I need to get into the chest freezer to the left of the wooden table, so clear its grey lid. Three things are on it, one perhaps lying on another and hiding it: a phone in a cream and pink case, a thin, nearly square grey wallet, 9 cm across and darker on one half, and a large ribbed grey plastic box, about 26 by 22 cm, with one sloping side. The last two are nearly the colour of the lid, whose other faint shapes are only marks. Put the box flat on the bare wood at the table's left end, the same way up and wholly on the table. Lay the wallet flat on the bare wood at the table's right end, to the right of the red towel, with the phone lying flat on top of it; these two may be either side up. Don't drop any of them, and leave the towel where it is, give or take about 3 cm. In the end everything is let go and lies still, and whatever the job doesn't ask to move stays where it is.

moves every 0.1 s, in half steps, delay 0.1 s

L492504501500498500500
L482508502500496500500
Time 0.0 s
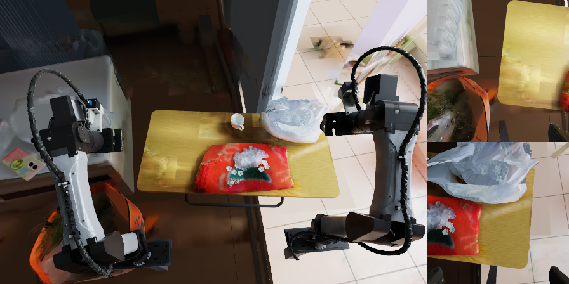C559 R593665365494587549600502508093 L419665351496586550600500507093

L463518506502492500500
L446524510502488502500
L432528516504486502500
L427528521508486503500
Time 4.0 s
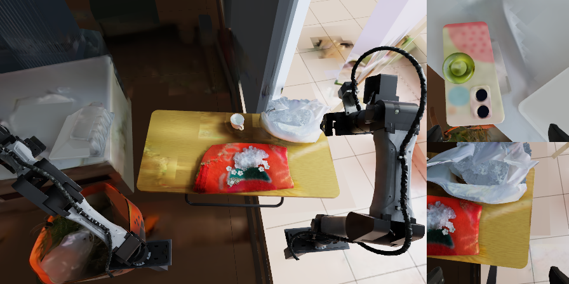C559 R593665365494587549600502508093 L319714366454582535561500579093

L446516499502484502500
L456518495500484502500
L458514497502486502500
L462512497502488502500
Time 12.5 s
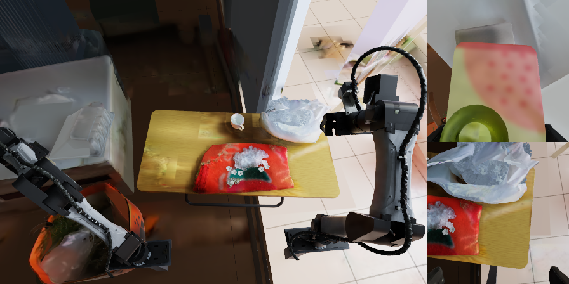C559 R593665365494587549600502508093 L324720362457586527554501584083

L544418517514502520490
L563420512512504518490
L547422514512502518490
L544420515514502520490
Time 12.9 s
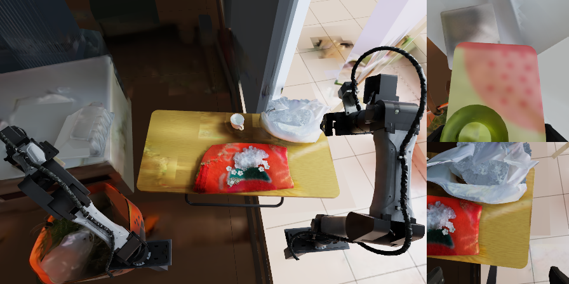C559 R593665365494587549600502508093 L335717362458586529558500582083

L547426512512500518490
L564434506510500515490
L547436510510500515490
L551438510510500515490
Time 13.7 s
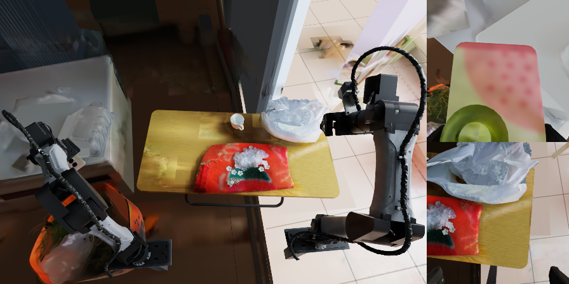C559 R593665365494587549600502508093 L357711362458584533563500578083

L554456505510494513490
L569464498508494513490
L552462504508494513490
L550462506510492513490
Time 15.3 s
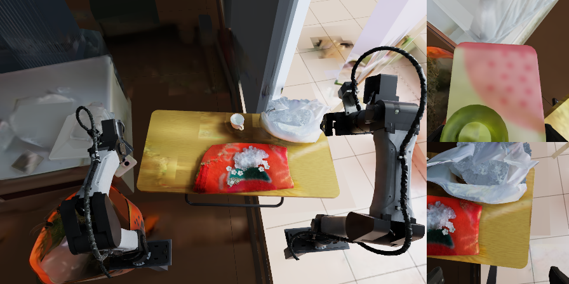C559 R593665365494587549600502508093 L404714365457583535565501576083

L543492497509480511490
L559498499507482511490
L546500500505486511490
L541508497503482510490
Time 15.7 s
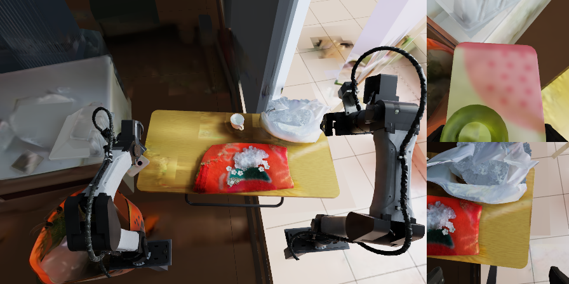C559 R593665365494587549600502508093 L416715365456582536564500577083

L543510497503480510490
L559510499505482513490
L544500503505486511490
L541492507509484511490
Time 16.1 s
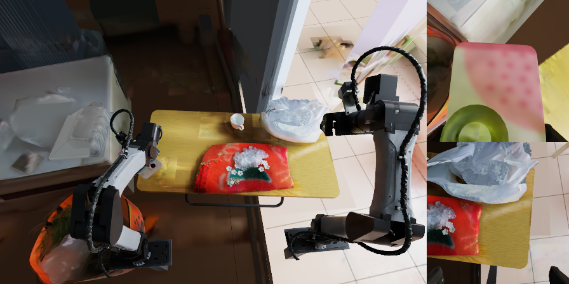C559 R593665365494587549600502508093 L427720364456583533562502579083

L543488511511482511490
L559494513510484513490
L547494510507488511490
L541498507506486513490
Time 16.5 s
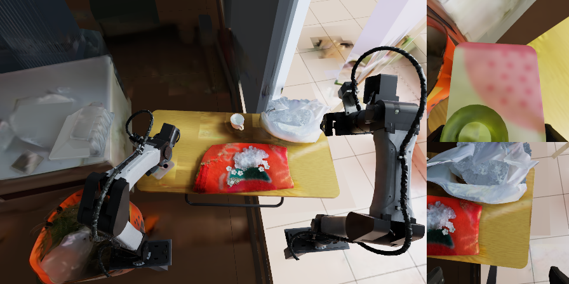C559 R593665365494587549600502508093 L438723365455583532560501580083

L541500507508484513490
L551506508506486515490
L548524506506490513490
L528528503506490513490
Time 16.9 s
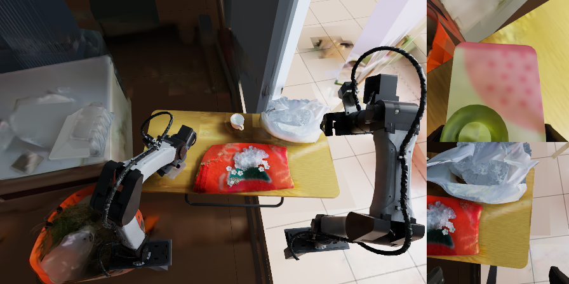C559 R593665365494587549600502508093 L448727366454583531557501582083

L510528503508490513490
L499514506508490513490
L491512507508494513490
L489512505506496515490
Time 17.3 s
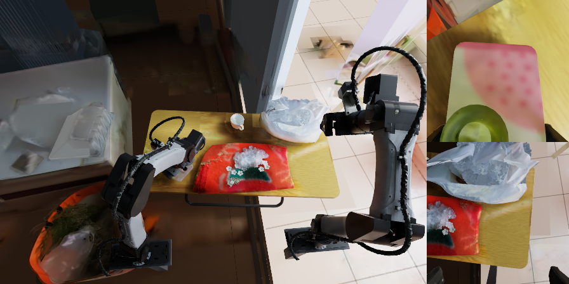C559 R593665365494587549600502508093 L452734366453583529554501584083

L486514502506498515490
L484514500504498515490
L484512498504498515490
L486504500504498515490
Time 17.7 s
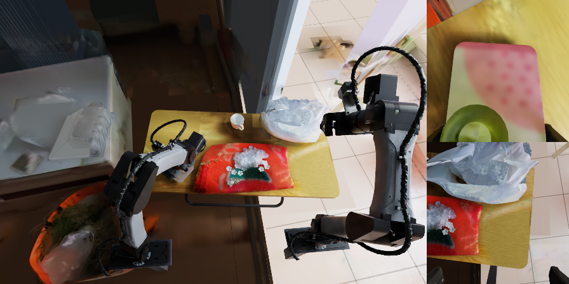C559 R593665365494587549600502508093 L453737367453583530553500585083

L486504500504498515490
L484506498504500517490
L484510498502500516490
L484504498502500516490
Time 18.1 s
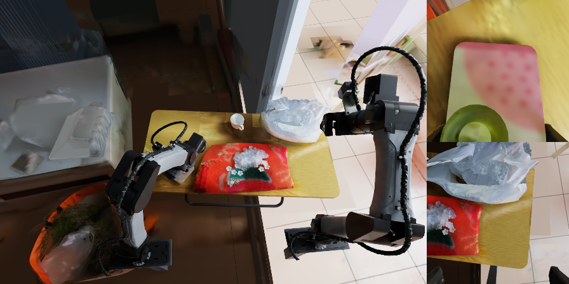C559 R593665365494587549600502508093 L453739367453583531553498585083

L486502496500500514490
L487500494500500514490
L487500494500500514490
L489500495501500512490
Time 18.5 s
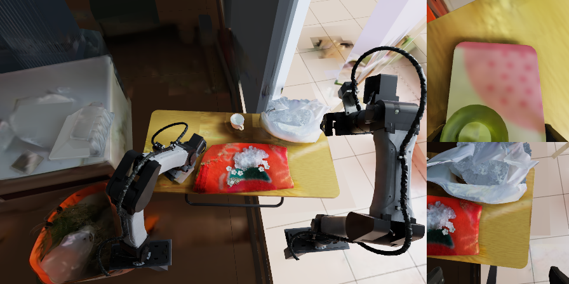C559 R593665365494587549600502508093 L452739367452582531553498585083

L489500495499500512490
L489500495499498512490
L489498495499498510490
L491496495499498506490
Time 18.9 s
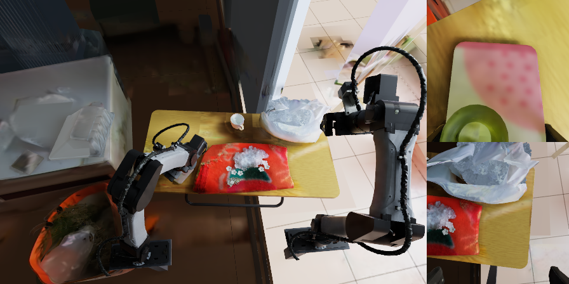C559 R593665365494587549600502508093 L452740367450580532553500585083

L493496495
L494496497
L496496500
hold
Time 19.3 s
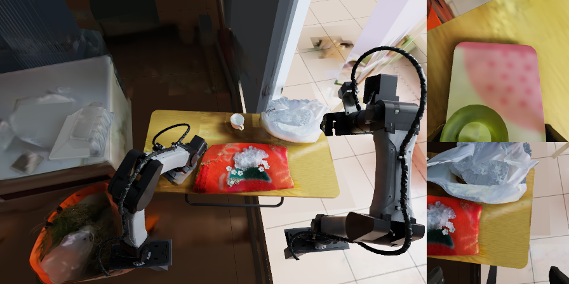C559 R593665365494587549600502508093 L451740367448580531552501585083

hold
hold
L500498502500500502514
L500498502500502500510
L502498502500502500509
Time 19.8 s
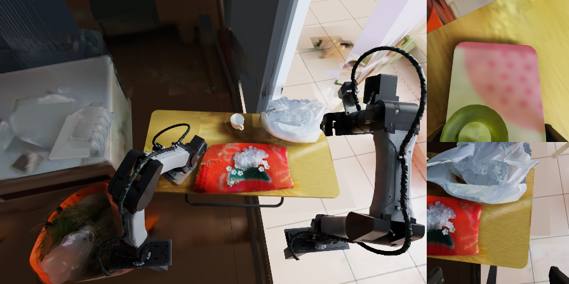C559 R593665365494587549600502508093 L450740367447579531552502585087

L506502503
L508502501
L506502501
L506496501501500494500
L506490501503500494500
L508482501505500493500
L508472501509500491500
L506462503511500489500
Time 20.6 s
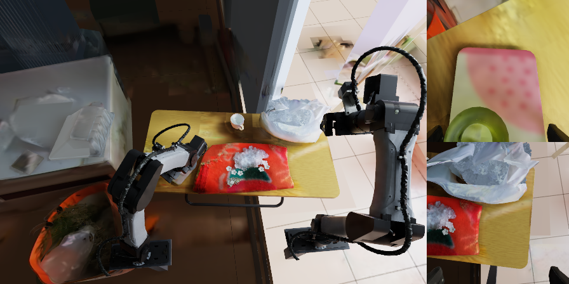C559 R593665365494587549600502508093 L450739367446578532552502585092

L506456501514500488500
L502456496514500488500
L503456494513500490500
L503450494509500491500
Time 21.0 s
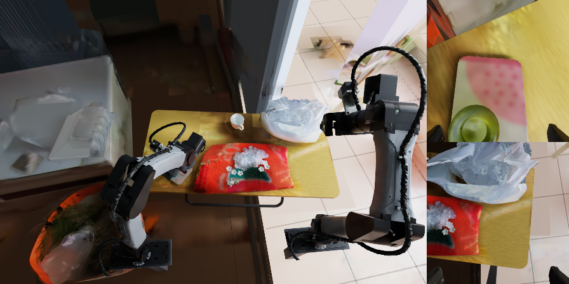C559 R593665365494587549600502508093 L451732368450578537552493585092

L503442494505500495500
L483430492498502496500
L465418494
L439432491
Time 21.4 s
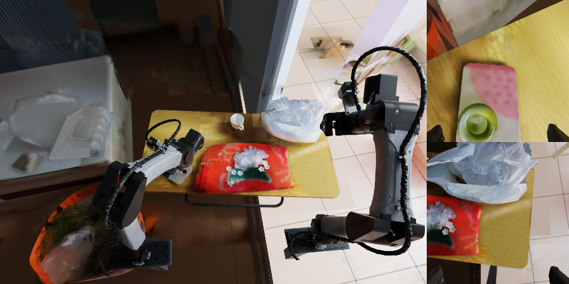C559 R593665365494587549600502508093 L450723368451578540553490584092

L421456488494504497500
L417480488492508499500
L447500488490510499500
L453500492492512497500
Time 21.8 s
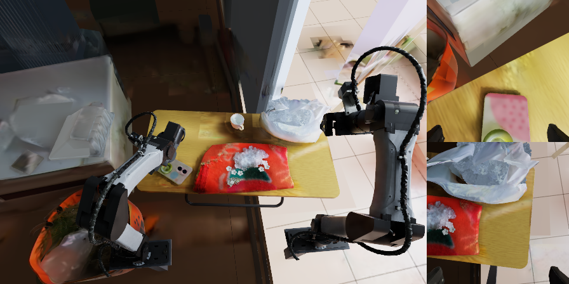C559 R593665365494587549600502508093 L436715366449578538551492586092

L448494500497512494500
L430490497499510494500
L447490502501510494500
L453490504501512494500
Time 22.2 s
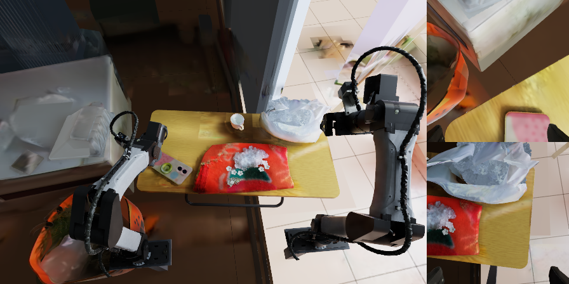C559 R593665365494587549600502508093 L424714364449579534551496586092

L449494506501514494500
L431492504501512494500
L449490506502512496500
L454488511502514496500
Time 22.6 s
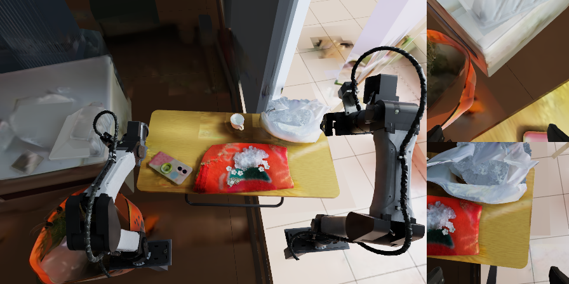C559 R593665365494587549600502508093 L412714362450580532552498586092

L450490510502516496500
L431488508505514495500
L448486512506512497500
L454484517508514497500
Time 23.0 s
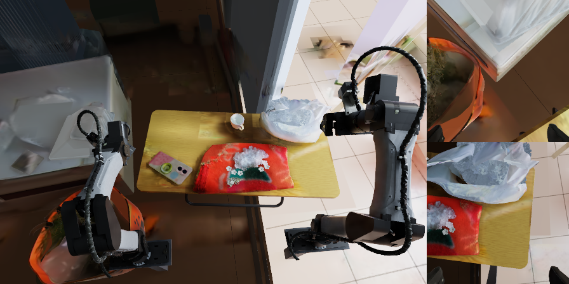C559 R593665365494587549600502508093 L401713361450581530553501585092

L449484520508514497500
L427480519508512497500
L443480523510510497500
L446480534510512499500
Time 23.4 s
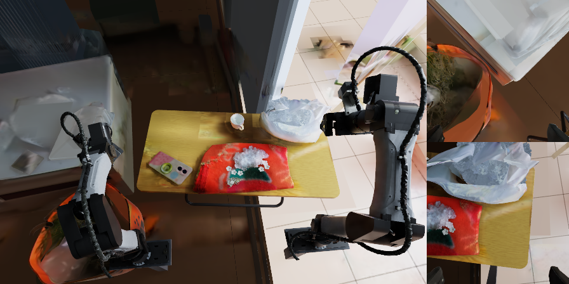C559 R593665365494587549600502508093 L391713358451582529554502584092

L439486535510514499500
L421488533510512499500
L436486528510508499500
L439486535512510501500
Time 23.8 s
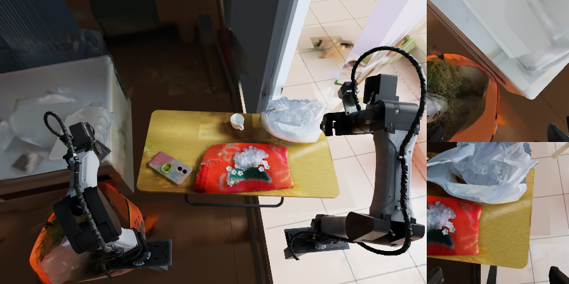C559 R593665365494587549600502508093 L380713358452583528554503584092

L435486536512510501500
L417488536512508501500
L432488530512506501500
L433490534512508501500
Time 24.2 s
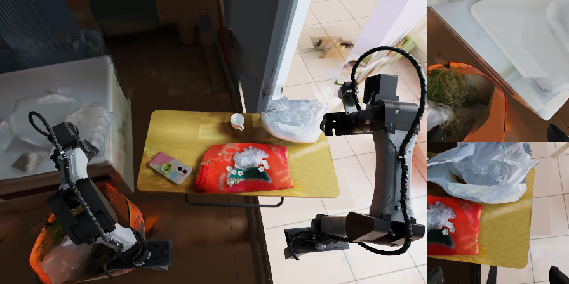C559 R593665365494587549600502508093 L369713359452584527554504584092

L431492536512508501500
L415492540512506503500
L430494532512504503500
L432494532514504504500
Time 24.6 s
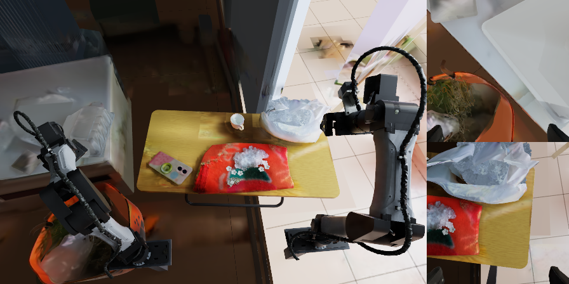C559 R593665365494587549600502508093 L358714360453584526554505584092

L427496535514502504500
L409498537514500504500
L426498531514500504500
L430500532514500504500
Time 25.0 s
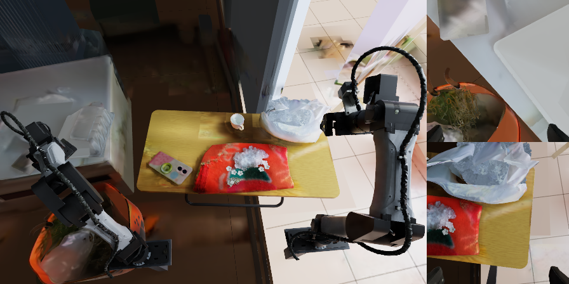C559 R593665365494587549600502508093 L347716361452584524552505586092

L425502533514500504500
L409504537514498504500
L428506529512500503500
L430508526510500501500
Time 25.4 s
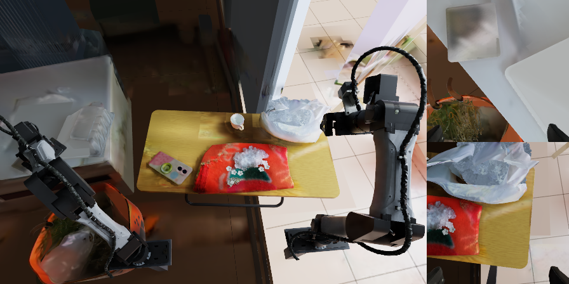C559 R593665365494587549600502508093 L336718363450584524549504587092

L428508529510500501500
L411508534512498503500
L437510523510498501500
L443516517508498499500
